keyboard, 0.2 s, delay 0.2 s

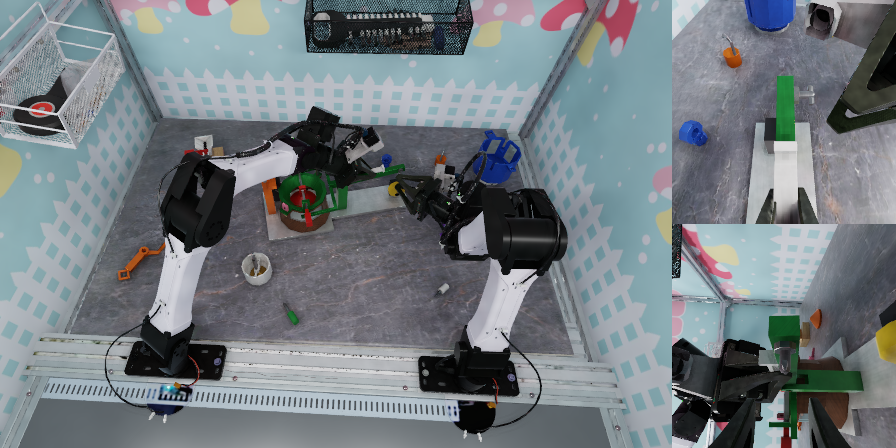R 163 718 599, -76 4 65, 7 100 2, 33. L 89 718 632, 82 55 17, 21 0 -98, 12. Camera 845, 1 83 56, 100 -1 0

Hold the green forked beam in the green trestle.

R> d3 w5 L> x12
